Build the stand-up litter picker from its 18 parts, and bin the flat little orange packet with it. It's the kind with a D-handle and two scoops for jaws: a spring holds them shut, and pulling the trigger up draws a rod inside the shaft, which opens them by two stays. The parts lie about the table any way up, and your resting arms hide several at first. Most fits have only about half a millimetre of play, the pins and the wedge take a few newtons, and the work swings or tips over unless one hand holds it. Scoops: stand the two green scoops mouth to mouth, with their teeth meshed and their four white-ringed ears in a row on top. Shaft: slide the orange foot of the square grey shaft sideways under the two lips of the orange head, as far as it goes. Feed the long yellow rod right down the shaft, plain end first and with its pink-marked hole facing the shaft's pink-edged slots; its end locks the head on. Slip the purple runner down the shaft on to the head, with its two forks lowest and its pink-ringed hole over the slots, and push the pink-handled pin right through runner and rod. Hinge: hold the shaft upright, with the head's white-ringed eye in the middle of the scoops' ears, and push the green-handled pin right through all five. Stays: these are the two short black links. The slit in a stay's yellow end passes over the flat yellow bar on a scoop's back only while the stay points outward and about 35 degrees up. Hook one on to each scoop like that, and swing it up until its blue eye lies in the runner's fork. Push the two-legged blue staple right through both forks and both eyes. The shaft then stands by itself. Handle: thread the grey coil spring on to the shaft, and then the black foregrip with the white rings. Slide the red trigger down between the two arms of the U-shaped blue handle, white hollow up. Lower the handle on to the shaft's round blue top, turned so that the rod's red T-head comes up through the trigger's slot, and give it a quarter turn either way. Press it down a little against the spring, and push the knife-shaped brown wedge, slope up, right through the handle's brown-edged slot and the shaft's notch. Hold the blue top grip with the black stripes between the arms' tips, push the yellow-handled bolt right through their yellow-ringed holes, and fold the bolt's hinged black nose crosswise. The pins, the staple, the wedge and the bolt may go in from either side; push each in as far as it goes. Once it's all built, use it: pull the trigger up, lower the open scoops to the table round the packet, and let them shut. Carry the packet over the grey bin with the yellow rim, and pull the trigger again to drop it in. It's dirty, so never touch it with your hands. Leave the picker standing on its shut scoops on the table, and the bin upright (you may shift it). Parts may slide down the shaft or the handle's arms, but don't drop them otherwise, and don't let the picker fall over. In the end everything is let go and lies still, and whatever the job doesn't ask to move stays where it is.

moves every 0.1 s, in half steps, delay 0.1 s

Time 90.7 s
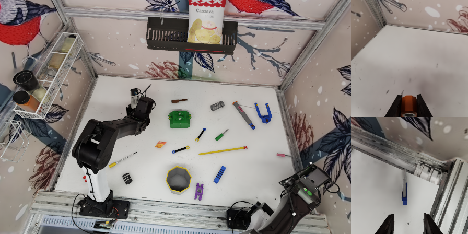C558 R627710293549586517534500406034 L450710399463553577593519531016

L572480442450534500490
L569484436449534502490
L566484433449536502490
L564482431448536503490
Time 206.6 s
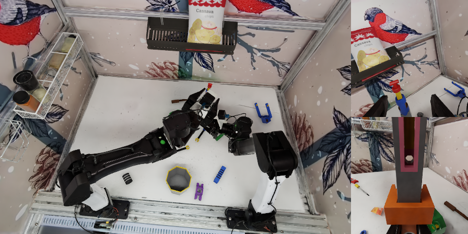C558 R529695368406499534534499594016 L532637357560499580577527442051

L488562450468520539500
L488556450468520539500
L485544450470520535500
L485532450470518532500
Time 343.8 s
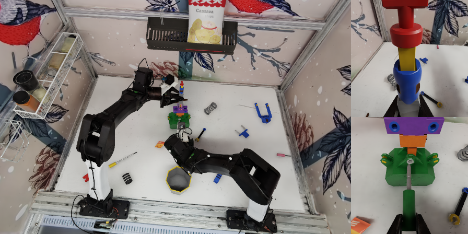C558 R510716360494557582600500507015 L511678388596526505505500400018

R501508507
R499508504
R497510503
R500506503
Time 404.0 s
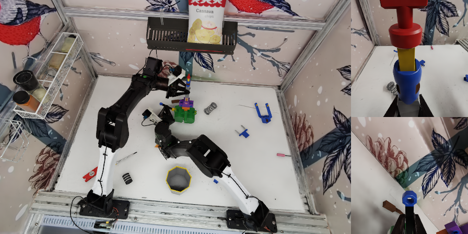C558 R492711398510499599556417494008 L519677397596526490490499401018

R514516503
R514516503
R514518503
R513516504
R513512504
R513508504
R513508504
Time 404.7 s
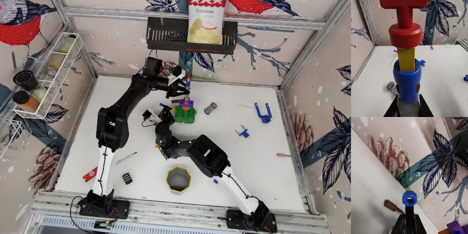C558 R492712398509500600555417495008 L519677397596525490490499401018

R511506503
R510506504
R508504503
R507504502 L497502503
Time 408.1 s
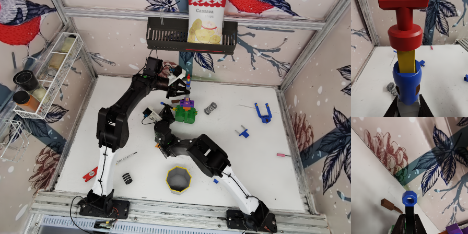C558 R493711399513501599554416494008 L519677397596525489489500401018

R494496497
R496498499
R496498499
R496498499
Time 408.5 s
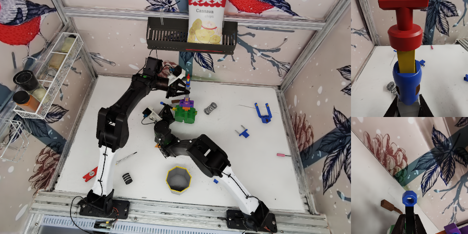C558 R493710399513501599555416493008 L519677397596526490490499401018

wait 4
R501498499499500501492
R506496497500502503492
R506498497
R507496499
R506496500
R504498501
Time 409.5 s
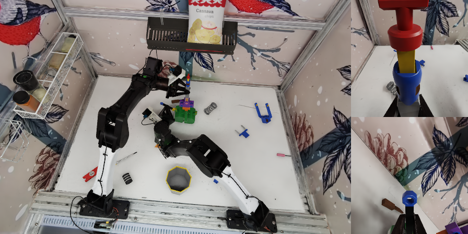C558 R493711398513501599554416494008 L519677397596526490490498401018

R503500503
R504502504
R503502506
R504502507
R507500507
R508498506
R510498507
R513496507
R513496507
R514498506
R513500504
R511502506
R510502504
R510504504
R508504503
R510506502
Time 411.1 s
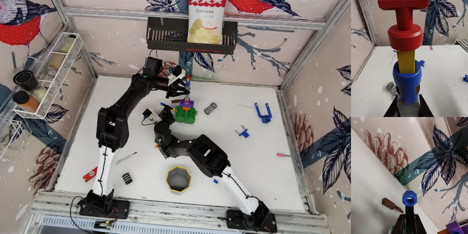C558 R493711398513501599554416494008 L519677397596525489489499401018

R513504502
R514504500
R514504503
R511502506
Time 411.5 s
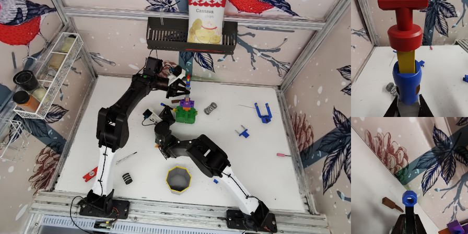C558 R493712398513501599554416494008 L519677396596525489489499401018

R510498507
R510498507
R510498507
R510498507
R510498507
R510498507
R510498507
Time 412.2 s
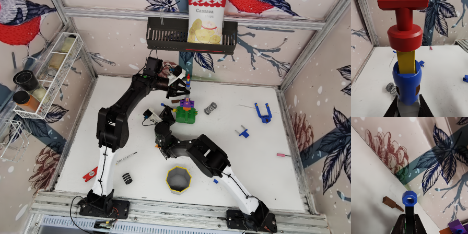C558 R493712398513501599555417494008 L519677396596525489489499401018

R508498506
R507500504
R506500503
hold
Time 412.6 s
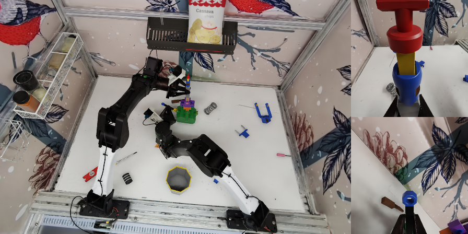C558 R494712398514501599556417493008 L519677396596525489489499401018

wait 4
R497496500
R497490500499502499492
R496486501
R494480503499504501492
R491478503
R487476504
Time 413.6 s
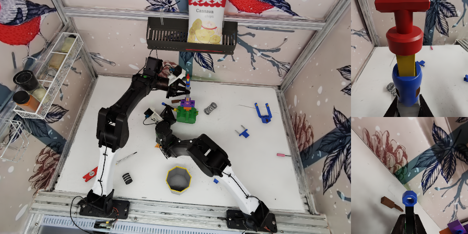C558 R494712399514501599555417493008 L519677397596525490489500401018

R493480501
R497486500
R497492497 L500498494
R497492497 L500498494
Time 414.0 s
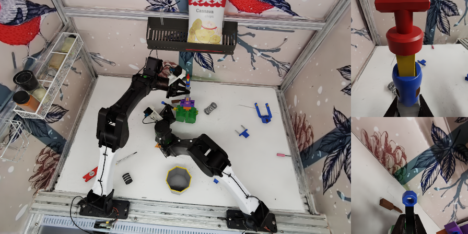C558 R494711399515501599556417493008 L519677397596526490490500401018

R497492497 L500500494
R497492497 L500498494
R497492497 L500496494
R497492497 L499496496
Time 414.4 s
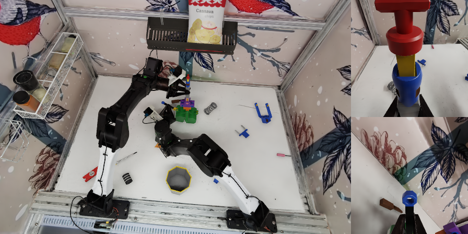C558 R494711399515501599556417493008 L519678397596526490490500401018

R499490499 L500496497
R499490499 L500496497
R499488499 L500496497
R497490500
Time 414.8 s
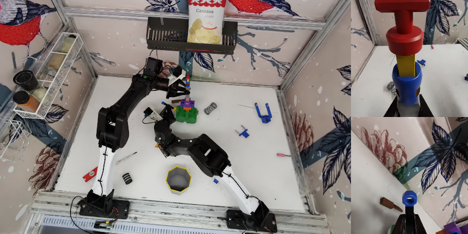C558 R494711399516502599556417493008 L519678397596526490490500401018

R497492500 L499496499
R497498500 L500496500
R496504499 L500496500
R496506499
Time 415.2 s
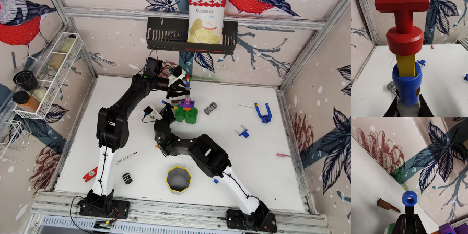C558 R495709399517501599556418491008 L519678397596526490490500401018

R496506499
R500508492499490496492
R505510485500484494492
R503510486500484494492
R503508492501490496492 L500496500
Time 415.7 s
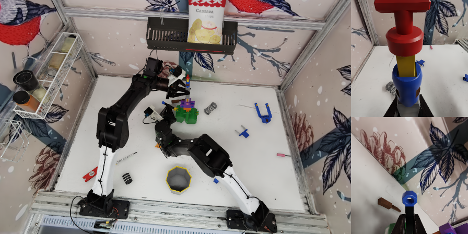C558 R495709397513501599556417494008 L519678396596525489489498401018

R501510501500494497492 L500494503
R500514503500494497492 L500496503
R499516504500494497492 L500494503
R497520506500494497492 L500494503
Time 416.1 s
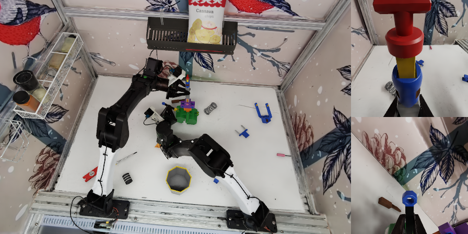C558 R495709397512501599557418494008 L519678396596525489489498401018

R498520507500494497492 L500494503
R498520507500494497492 L500496503
R501518507500494497492 L500496503
R503516509499494496492 L501496501
R505514509499494496492 L500496503
R508512509499494496492 L500496503
R507514507499494496492 L501496501
R508514506499496496492 L501496501
R507518504 L500496500
R507520504
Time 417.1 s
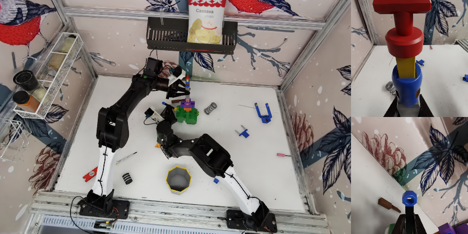C558 R495709398512501599557418494008 L519678396596526489489498401018

R506522503 L500496500
R504526501 L500496500
R506526500
R506526500
R507526499499496496492
R509524497499496496492
R510526499497496494492
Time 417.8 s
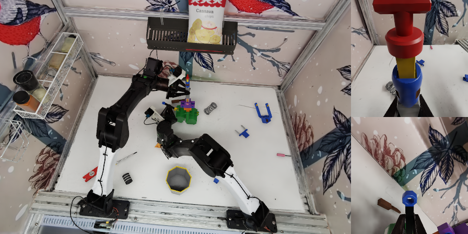C558 R495709397512500599557418493008 L519678396596526489489498401018

R510528502497496494492
R510526504497498494492
R511524503497498494492
R510524504497498494492
R510524504497498494492
R510524504497498494492
R508524503497498494492
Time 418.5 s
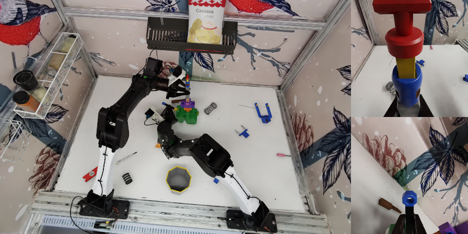C558 R495709397510500599557418494008 L519678397596525489489498401018

R508522500497500494492
R507518502
R507516502
R504514501
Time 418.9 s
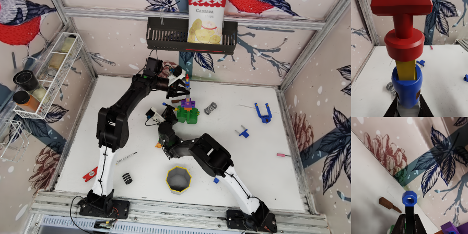C558 R496710398510500600556417495008 L519678397596525489489499401018

R503514500
R501514499
R501512499
R501506499
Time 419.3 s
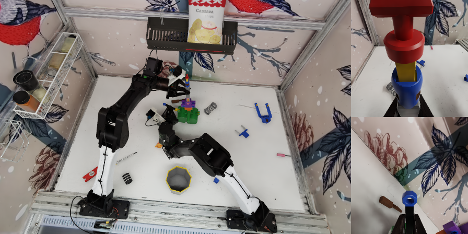C558 R496712398510501600555417495008 L519677397596525489489499401018

hold
R500494500
R499494499
R499494499
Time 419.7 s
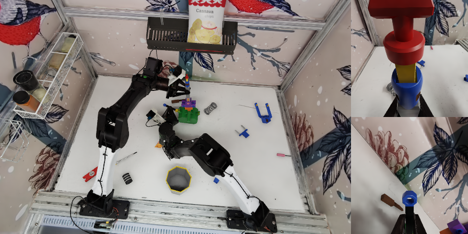C558 R496713398510501599555416496008 L519677396596525489489500401018

R499494499
R499494499
R500494500
R499494499
R499494499
R497490500
R496484501501504501492
R494480503500506503493
R493476504500508503492
R489476503500506503492
R486478503
R489486500
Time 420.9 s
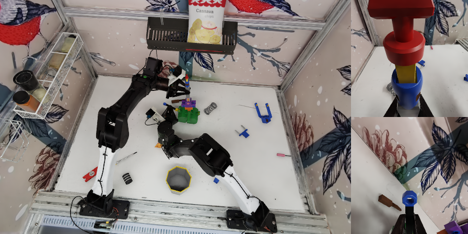C558 R496711398513501599555416494008 L519677397596525489489500401018

R493492498
R493494498
R493494498
R493494498
R493494498
R493494498
R493494498
R493494498
R493494498
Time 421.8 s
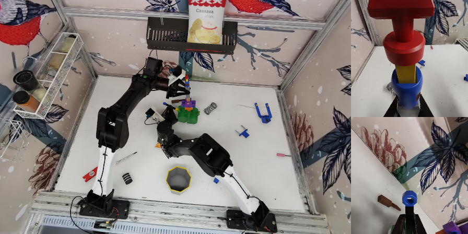C558 R496711398514502599555416494008 L519677397596526490489499401018

R494492500
R494490500
R496490501
R494490500
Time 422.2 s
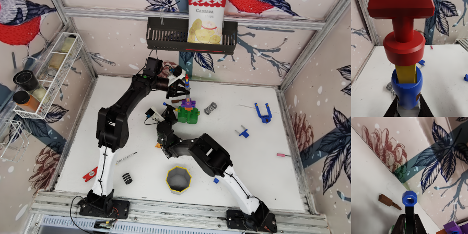C558 R496711398514502599555416494008 L519677396596526489489499401018

R494492500
R494492500
R497492500
R497494500
R497494500
R497494500
R503492494501496501492
R506488489
R506490489
R507492493
R506500497
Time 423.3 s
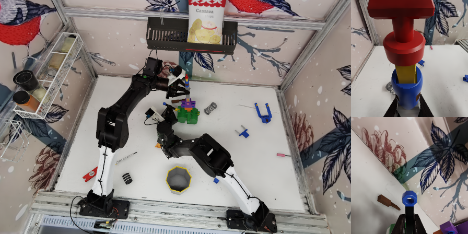C558 R496709397513502599555417494008 L519677396596526489490498401018

R504510499
R503514500
R501518501
R503518503
R503518503
R506516503
R507514504
R510512504
R513510504
R513510504
R514512503
R511516503
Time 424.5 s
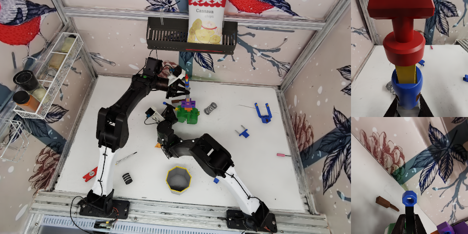C558 R496709397513501599556417493008 L519677397596526490490498401018

R510518502
R510520502
R508524500
R510524499
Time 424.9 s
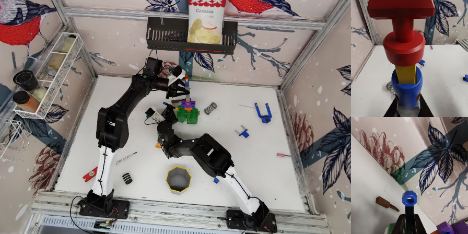C558 R496708397513501599556418493008 L519677397596526490490498401018

R509526497
R511524497
R513524496
R514526497
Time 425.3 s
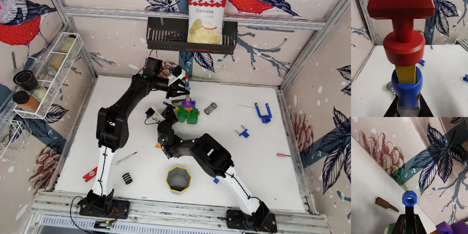C558 R496708397513500599557418493008 L519677397596526490490498401018

R514526500
R513524502
R513522502
R513522502
R513522502
R513522502
R513522502
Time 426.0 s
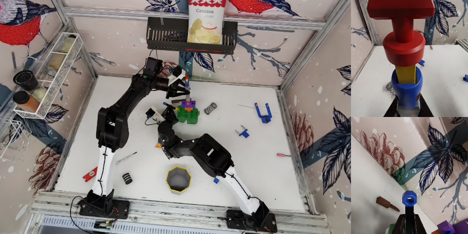C558 R497709397512500599557418494008 L519677396596525489489499401018

R513518502
R510514502
R507508502 L497504503
R507506502 L497504503
